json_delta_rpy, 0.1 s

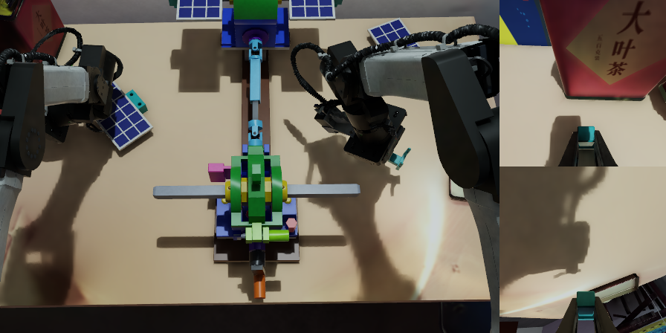R 393 -243 70, -2 -40 -91, 84 -51 21, 15. L 490 426 41, 10 90 -43, 99 -11 1, 15. Camera 12 -7 856, 41 0 -91, -1 -100 -1

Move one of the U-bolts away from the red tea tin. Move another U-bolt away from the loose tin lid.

{"right": {"position": {"x": -2.2, "y": 1.0, "z": -4.4}, "rotation": {"roll": 0.3, "pitch": 0.7, "yaw": 1.0}, "grip": 0.00}, "left": {"position": {"x": -0.3, "y": 0.0, "z": -0.2}, "grip": 0.00}}
